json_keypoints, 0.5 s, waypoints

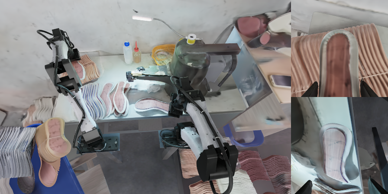R 156 -178 100, 29 20 -94, -94 25 -23, 75. L 532 406 112, 41 13 -90, 23 -97 -4, 55. Camera -187 -16 838, 49 -3 -87, -7 -100 0
{"right": {"points": [121.9, -201.8, 212.4, 201.1, -189.5, 111.2, 111.6, -165.8, 88.9]}, "left": {"points": [483.2, 389.8, 220.0, 540.9, 369.4, 110.2, 523.7, 442.0, 113.1]}}

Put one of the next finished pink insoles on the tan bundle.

{"right": {"points": [122.0, -201.9, 212.2, 201.7, -189.8, 111.2, 111.2, -165.8, 88.5]}, "left": {"points": [484.3, 391.6, 191.5, 538.6, 364.1, 78.0, 515.9, 454.7, 83.7]}}
